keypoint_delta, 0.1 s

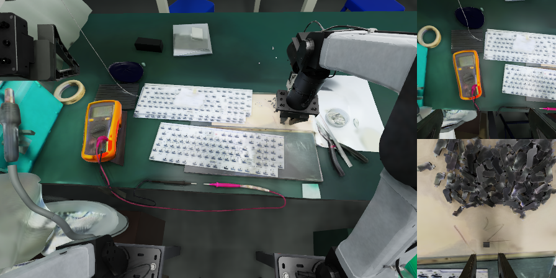R 209 494 314, 0 100 0, 98 0 -19, 24. L -262 209 237, 2 86 51, 100 0 -3, 92. Camera 530, -4 89 46, 100 4 0

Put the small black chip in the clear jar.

R499506501504500494496500498 L500500500
